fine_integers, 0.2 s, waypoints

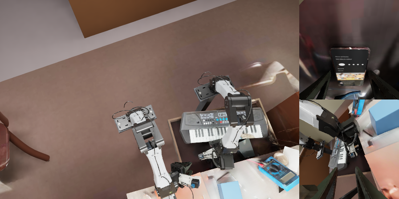R 336 -84 225, -13 87 -47, 79 -20 -58, 43. L 318 118 13, 0 1 -100, -99 13 0, 87. Camera 363 -294 1486, -31 12 -94, 37 93 0
33604,-8364,22550,-18395,-9996,-4279,4295,31764,11773,1319,-20650,23555,58,8677

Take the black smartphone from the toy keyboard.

33609,-8354,22567,-18386,-9989,-4286,4177,31656,12012,918,-20943,23472,377,8586
